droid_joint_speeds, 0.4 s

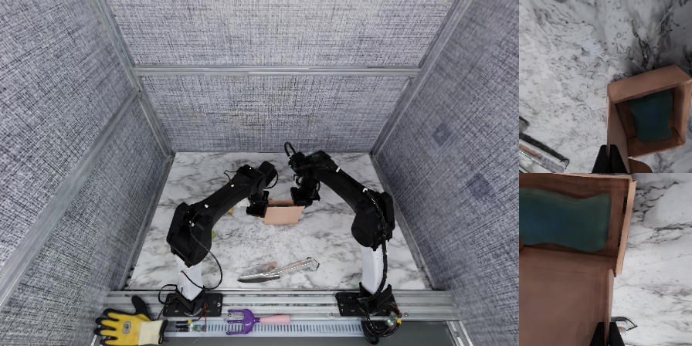R joints 29 119 110 -85 -9 22, 317 -91 125, -14 10 -98, 11 -99 -12, 4. L joints -36 108 94 -70 5 -112, 297 65 125, 4 -15 -99, 97 -25 8, 2. Camera -124 72 881, 64 0 -77, 0 -100 0

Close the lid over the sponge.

[-0.01, -0.03, -0.06, 0.05, -0.05, 0.08, 0.97, 0.00, 0.00, 0.00, 0.00, 0.00, 0.00, 0.99]
